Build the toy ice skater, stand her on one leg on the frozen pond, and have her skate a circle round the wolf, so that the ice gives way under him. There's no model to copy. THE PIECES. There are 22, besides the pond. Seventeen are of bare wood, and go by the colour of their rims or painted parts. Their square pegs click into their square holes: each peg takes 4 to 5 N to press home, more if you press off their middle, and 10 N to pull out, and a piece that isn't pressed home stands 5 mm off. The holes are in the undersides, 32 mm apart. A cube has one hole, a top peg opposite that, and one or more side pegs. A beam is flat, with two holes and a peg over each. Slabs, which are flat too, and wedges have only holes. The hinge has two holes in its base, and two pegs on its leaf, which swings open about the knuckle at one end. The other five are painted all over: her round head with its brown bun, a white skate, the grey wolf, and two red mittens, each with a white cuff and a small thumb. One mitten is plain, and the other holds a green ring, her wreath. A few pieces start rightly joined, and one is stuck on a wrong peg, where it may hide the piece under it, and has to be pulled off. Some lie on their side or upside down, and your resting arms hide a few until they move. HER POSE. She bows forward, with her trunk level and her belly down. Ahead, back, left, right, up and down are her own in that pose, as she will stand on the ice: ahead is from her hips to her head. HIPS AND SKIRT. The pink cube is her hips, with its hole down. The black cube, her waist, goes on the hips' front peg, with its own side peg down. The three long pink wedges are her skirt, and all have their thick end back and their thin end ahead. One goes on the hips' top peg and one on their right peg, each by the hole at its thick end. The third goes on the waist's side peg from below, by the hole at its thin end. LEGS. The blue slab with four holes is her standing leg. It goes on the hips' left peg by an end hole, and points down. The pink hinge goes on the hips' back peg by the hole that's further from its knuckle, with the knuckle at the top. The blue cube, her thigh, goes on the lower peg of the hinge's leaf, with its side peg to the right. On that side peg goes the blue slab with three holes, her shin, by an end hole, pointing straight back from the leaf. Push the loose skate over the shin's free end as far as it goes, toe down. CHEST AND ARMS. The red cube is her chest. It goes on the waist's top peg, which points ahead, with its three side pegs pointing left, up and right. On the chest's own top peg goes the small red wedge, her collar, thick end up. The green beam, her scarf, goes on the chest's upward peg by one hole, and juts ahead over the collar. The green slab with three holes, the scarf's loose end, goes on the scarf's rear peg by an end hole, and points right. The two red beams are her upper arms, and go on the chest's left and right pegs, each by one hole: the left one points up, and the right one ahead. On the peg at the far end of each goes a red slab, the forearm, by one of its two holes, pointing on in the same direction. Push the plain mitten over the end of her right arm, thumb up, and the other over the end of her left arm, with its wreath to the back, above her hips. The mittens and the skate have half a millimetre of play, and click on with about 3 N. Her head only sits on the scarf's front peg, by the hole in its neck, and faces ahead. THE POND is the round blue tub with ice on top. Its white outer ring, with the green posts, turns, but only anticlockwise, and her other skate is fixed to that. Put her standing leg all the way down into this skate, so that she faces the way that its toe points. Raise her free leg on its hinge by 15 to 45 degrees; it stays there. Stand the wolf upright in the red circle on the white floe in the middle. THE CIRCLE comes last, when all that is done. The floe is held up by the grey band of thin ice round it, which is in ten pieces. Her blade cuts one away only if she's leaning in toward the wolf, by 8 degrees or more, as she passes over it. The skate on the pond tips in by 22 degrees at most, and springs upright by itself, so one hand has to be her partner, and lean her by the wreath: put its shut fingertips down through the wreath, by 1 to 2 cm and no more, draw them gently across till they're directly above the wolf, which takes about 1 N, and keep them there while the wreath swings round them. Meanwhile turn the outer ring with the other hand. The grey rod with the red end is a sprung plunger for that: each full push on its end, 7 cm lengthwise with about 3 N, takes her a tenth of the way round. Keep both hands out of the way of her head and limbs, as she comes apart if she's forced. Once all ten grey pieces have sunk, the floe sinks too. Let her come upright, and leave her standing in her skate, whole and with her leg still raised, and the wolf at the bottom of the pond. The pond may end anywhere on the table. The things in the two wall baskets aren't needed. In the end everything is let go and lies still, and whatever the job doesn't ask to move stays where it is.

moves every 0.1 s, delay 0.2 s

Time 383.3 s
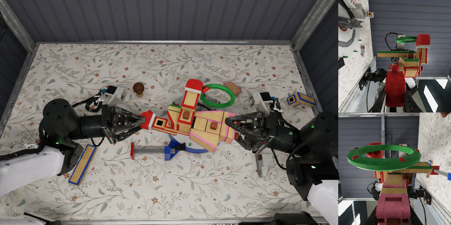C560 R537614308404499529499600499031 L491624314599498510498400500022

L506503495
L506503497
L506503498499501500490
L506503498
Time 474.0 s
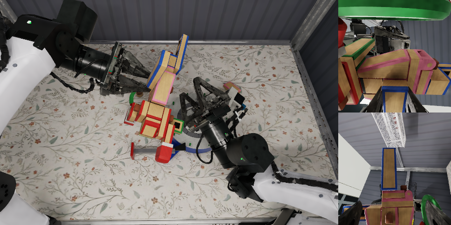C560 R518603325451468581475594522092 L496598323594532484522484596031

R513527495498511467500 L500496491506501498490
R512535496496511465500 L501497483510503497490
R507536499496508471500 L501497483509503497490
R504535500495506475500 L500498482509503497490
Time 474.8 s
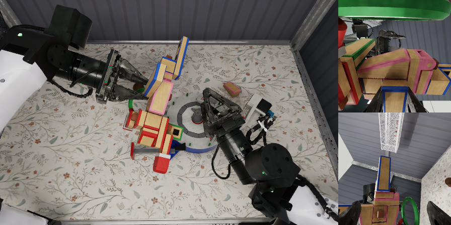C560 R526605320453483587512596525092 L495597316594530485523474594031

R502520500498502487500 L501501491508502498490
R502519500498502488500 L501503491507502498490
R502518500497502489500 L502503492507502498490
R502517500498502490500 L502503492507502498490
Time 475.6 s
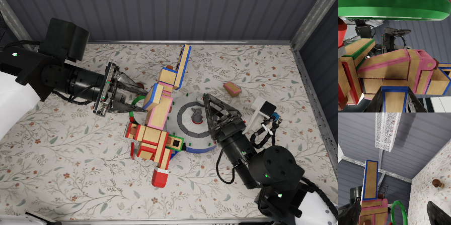C560 R527607318454489588524594524092 L495598311595528485525466591031

R500512502498501495500 L501502499
R499513502498501495500 L501502499
R499512502498501495500 L501503499
R499512502498500495500 L501503500
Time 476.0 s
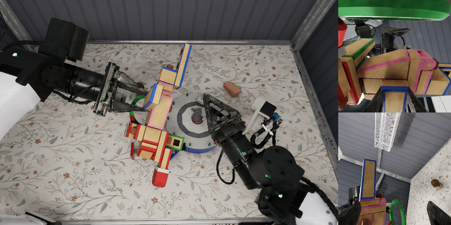C560 R527608318454489588524594524092 L495597311595528485525465590031

R499512502498500495500 L501503500
R499511502498500495500 L501503500
R500511502498501495500 L501503500
R500511502498501496500 L501503500
R500510502499501496500 L501503500
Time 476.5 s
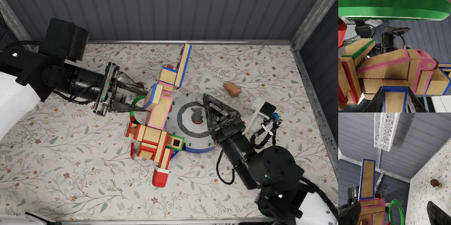C560 R527608318454490588525594523092 L495597311595528485525465590031

R500509502499500496500 L501503500
R499509502499500496500 L501502500
R500509502499500496500
R500509502499501496500
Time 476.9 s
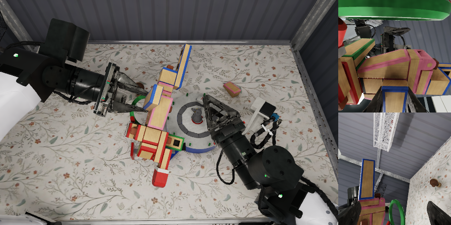C560 R527608318454490588525594523092 L495598311595528484525464590031

R500509502499501496500
R500509502499501496500
R500509502499500496500
R500509502499500496500
R500509502499500496500
R499509501498500497500
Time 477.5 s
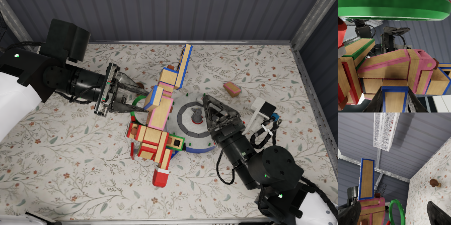C560 R527608318454490588526594524092 L496598311595528484525463589031

R499509501498500497500
R500509502498500497500
R500509502499501497500
R500508502499501497500
R500508502499501497500
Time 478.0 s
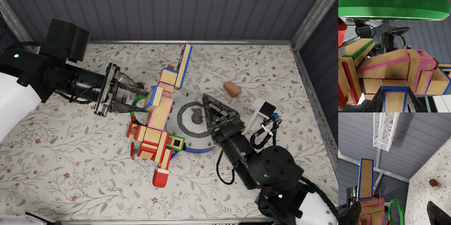C560 R527609318454491588526594523092 L496598311595527484525463589031

R504511499499501491500 L499506486506501499490
R509515496499502486500 L498511472511503497490
R512517494499503482500 L497512465514504496490
R512521496499504479500 L497510466517505495490
R510527499498504477500 L497512470518504494490
R509530500498504476500 L497518471518504494490
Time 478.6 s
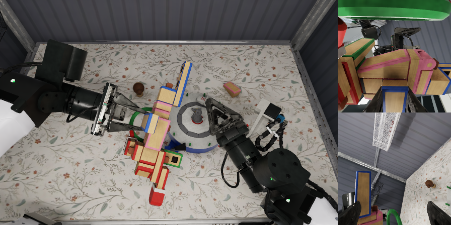C560 R531608316455493589535590525092 L494602299595526483528454584031

R509530502498503475500 L497520471517505494490
R510528504498503475500 L497519473519505493490
R509526505498503476500 L498518477518504493490
R510526508498503474500 L498517480516504493490
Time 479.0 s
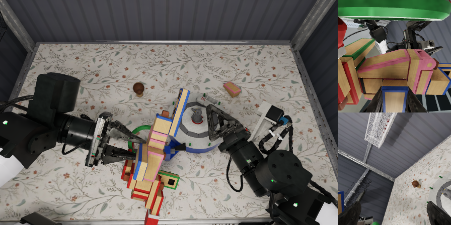C560 R533614316456502590553581524092 L492609286595524481529441575031

R510525510498502472500 L498514484515504494490
R512524512498502470500 L500507494512502495490
R510522512498500470500 L502502501509501497490
R510519511498499470500 L503498506506500498490
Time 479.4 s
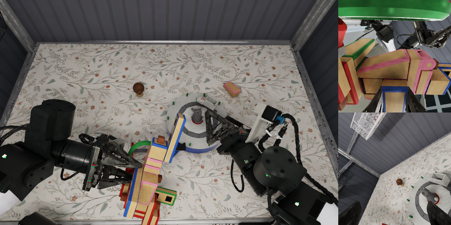C560 R537621317462514591572566520092 L490616278596521480529431567031

R510519511498498470500 L503497507505500498490
R510520510497497470500 L503498507503500499490
R511519510497496470500 L502499506503500499490
R512518509496495471500 L502499506
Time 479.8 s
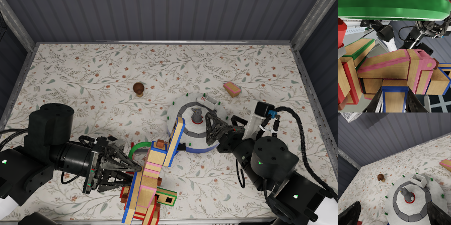C560 R540629320468528591588543518092 L490615278596520480528429564031

R513518508495495471500 L502499507
R514519506494494471500 L502500507
R514520506493493471500 L502500507
R516521505492492472500 L502500507
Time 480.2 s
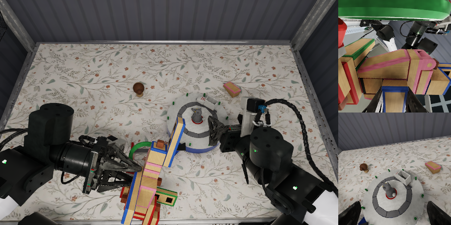C560 R545634323474540588596518520092 L490615277596520479528428564031

R516521503491491472500 L502500507
R517520501491490473500 L502500507
R516520500490490474500 L502500507
R518520499489489474500 L502500507
